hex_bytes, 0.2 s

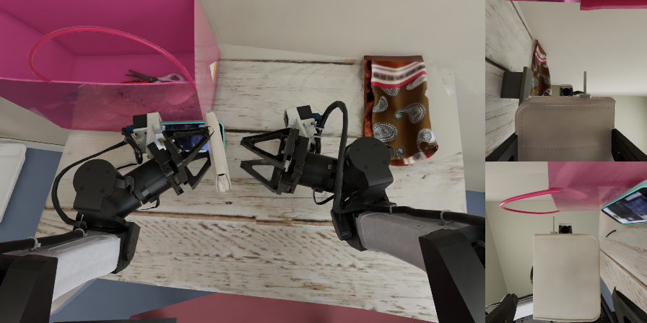R 11 531 222, -97 1 26, 0 100 -3, 92. L -58 533 242, 82 2 57, 0 -100 3, 80. Camera 701, 0 93 37, 100 0 0

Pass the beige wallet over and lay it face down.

7AD80288C8008008000008008008008008008004FF
